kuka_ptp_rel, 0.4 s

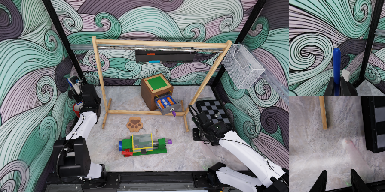R joints 25 61 47 -61 16 29, 206 -253 134, 36 -13 -92, -11 -99 10, 37. L joints 5 83 57 27 -52 1, 400 466 344, 56 83 1, 83 -56 0, 9. Camera -128 68 888, 65 0 -76, -1 -100 0

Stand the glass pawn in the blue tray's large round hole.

R: PTP_REL {A1 -13.76, A2 1.12, A3 -1.25, A4 5.55, A5 -4.28, A6 -14.32}
R: GRIP(36.4)
L: GRIP(0.0)
